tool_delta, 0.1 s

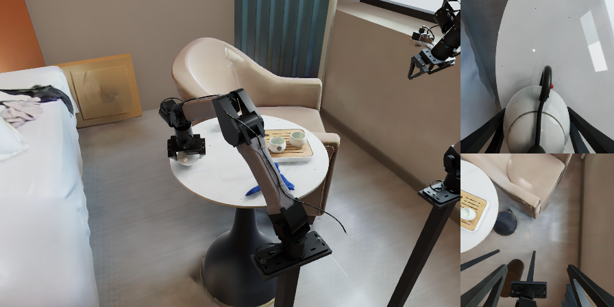R 654 459 1121, -19 89 42, 90 -1 43, 92. L -156 724 1005, -1 92 38, 100 -2 8, 83. Camera 761, 0 58 82, 100 1 0

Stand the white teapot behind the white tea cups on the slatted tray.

R500500500 L537553459504505497494
